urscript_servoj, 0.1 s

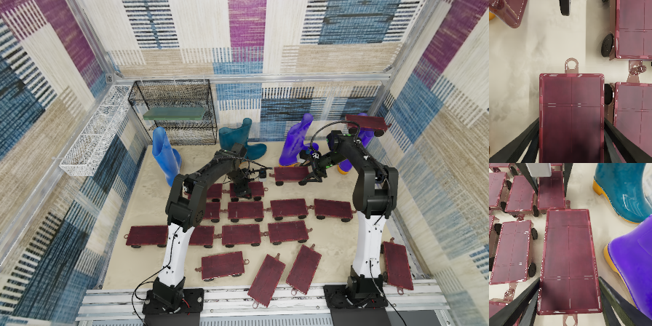R joints -2 130 112 -70 -44 -88, 452 -201 105, 4 68 -73, 100 -5 1, 75. L joints -26 131 107 -55 22 59, 410 38 50, -1 -42 -91, -100 -5 3, 75. Camera -114 57 879, 63 0 -78, -2 -100 -2
servoj([-0.0284, 2.2612, 1.9517, -1.2196, -0.7617, -1.5391]) # right
rq_move(49) # right
servoj([-0.4524, 2.2789, 1.8742, -0.9672, 0.3868, 1.0340]) # left
rq_move(49) # left

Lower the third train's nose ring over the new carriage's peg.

servoj([-0.0674, 2.2231, 1.7996, -1.2079, -0.7931, -1.6733]) # right
rq_move(78) # right
servoj([-0.4532, 2.2575, 1.8963, -0.9803, 0.3849, 1.0339]) # left
rq_move(64) # left
